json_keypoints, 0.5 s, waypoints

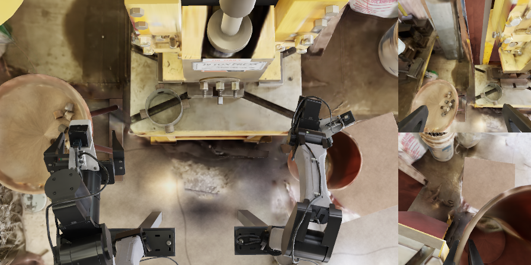R 307 -337 58, 11 -55 -82, -93 -36 11, 11. L 270 233 470, 82 8 -57, 3 -100 -9, 92. Camera 208 35 1365, 8 -2 -100, -1 -100 2
{"right": {"points": [292.8, -270.0, 156.6, 321.1, -330.8, 55.9, 292.1, -342.2, 59.5]}, "left": {"points": [172.5, 223.9, 538.6, 272.0, 177.3, 464.7, 268.9, 288.8, 475.1]}}

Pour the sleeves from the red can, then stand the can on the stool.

{"right": {"points": [285.7, -326.4, 118.4, 297.9, -395.7, 20.7, 280.3, -403.6, 26.1]}, "left": {"points": [172.7, 224.0, 538.6, 272.2, 177.3, 464.7, 269.2, 288.8, 475.1]}}
